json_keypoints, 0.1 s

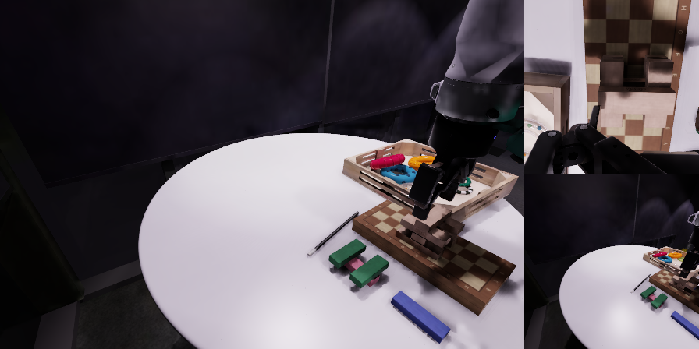R 440 140 105, 2 0 -100, -10 99 0, 87. Camera 257 557 387, 78 -38 -49, -46 -89 -4
{"arm": {"points": [437.9, 139.5, 225.0, 445.4, 86.3, 105.0, 434.7, 193.2, 105.0]}}

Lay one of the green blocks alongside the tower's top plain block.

{"arm": {"points": [454.4, 177.5, 237.2, 459.4, 123.4, 117.4, 448.8, 230.6, 117.0]}}
